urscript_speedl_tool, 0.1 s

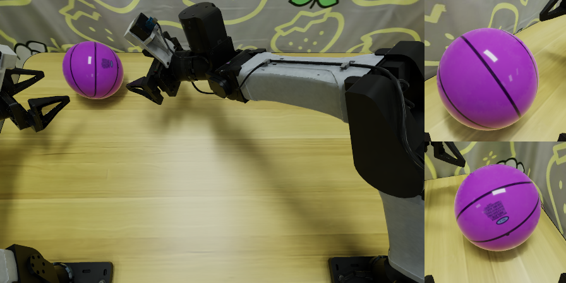R -143 436 353, -90 38 22, 24 1 97, 94. L -328 444 309, 63 38 68, 74 -3 -67, 94. Camera 551, 2 92 39, 100 -3 0

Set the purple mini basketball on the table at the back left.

speedl(in_tool([-0.004, 0.002, 0.006, 0.00, 0.00, 0.00]), a=5) # right
rq_move(0) # right
speedl(in_tool([0.000, 0.000, 0.000, 0.00, 0.00, 0.00]), a=5) # left
rq_move(1) # left
